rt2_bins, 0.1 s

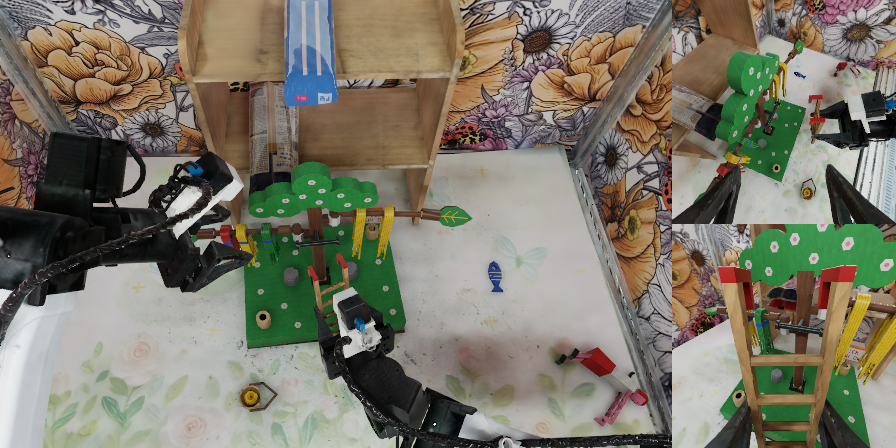R 283 4 226, 90 40 -15, 40 -91 1, 49. L 310 133 390, 34 -71 -62, -90 -45 2, 68. Camera -8 14 926, 53 -2 -85, -2 -100 1

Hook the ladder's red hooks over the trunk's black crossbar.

0 133 129 123 124 133 117 136 128 128 128 128 129 128 66
